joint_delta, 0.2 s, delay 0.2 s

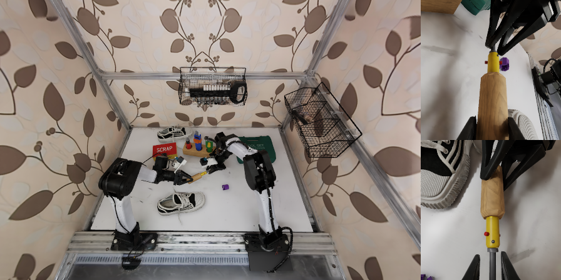R joints 24 127 99 -63 -38 -92, 341 -37 74, -26 57 -78, 90 43 1, 22. L joints -14 114 43 18 68 3, 300 68 55, -1 -96 -29, -68 -21 70, 30. Camera -123 -57 912, 63 1 -77, 1 -100 -1

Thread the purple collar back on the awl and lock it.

R454494583386506452501 L500500500500500500470
